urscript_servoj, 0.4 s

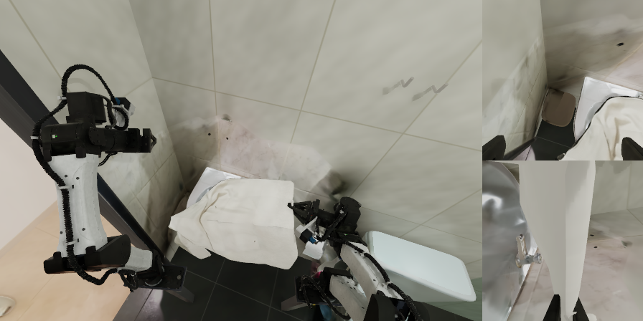R joints -4 55 17 18 -72 -96, 228 -166 190, 36 93 -10, 23 2 97, 8. L joints 14 81 119 -84 13 7, 302 347 405, 71 -5 -70, 0 -100 7, 94. Camera -122 4 850, 64 3 -77, 8 -100 2
servoj([-0.0713, 0.9519, 0.2983, 0.3171, -1.2553, -1.6784]) # right
rq_move(232) # right
servoj([0.2487, 1.4144, 2.0770, -1.4624, 0.2287, 0.1268]) # left
rq_move(0) # left

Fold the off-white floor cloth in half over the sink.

servoj([-0.0612, 0.9217, 0.3366, 0.2806, -1.2318, -1.6546]) # right
rq_move(255) # right
servoj([0.2535, 1.4205, 2.1048, -1.4723, 0.2517, 0.1238]) # left
